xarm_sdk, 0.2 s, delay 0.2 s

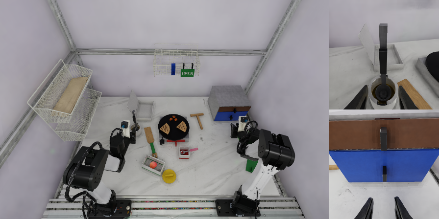R 448 -404 66, 96 4 -29, 4 -100 0, 32. L 386 236 122, 97 -18 -17, -19 -98 0, 41. Camera -126 54 890, 65 -1 -76, 0 -100 1
right.set_servo_cartesian([447.8, -404.0, 66.3, -179.1, -73.2, 1.3])
right.set_gripper_position(298)
left.set_servo_cartesian([386.3, 236.5, 122.4, 178.5, -80.0, -9.3])
left.set_gripper_position(375)

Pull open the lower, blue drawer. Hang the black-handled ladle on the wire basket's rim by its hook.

right.set_servo_cartesian([479.8, -406.8, 56.0, -177.7, -72.7, -0.3])
right.set_gripper_position(293)
left.set_servo_cartesian([411.9, 232.2, 117.0, 179.9, -80.4, -12.4])
left.set_gripper_position(371)
